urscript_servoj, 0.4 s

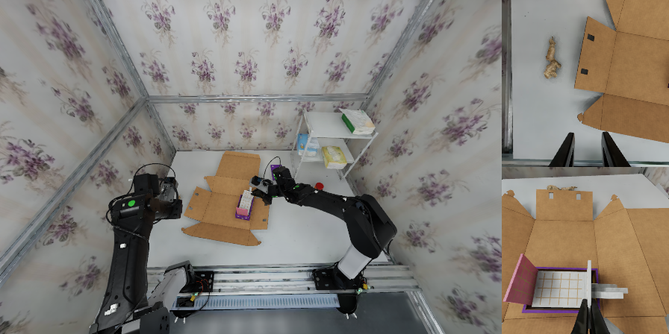R joints 34 103 63 -1 -33 -29, 335 35 121, 22 81 -54, 97 -23 6, 3. L joints 15 60 65 -71 6 13, 219 346 202, 42 1 -91, 1 -100 -1, 26. Camera -56 59 788, 64 -1 -77, -2 -100 1
servoj([0.5916, 1.8030, 1.1070, -0.0125, -0.5822, -0.5086]) # right
rq_move(247) # right
servoj([0.2643, 1.0508, 1.1398, -1.2427, 0.1009, 0.2317]) # left
rq_move(184) # left

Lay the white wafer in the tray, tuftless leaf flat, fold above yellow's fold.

servoj([0.6235, 1.9133, 1.3237, -0.3288, -0.4993, -0.5607]) # right
rq_move(255) # right
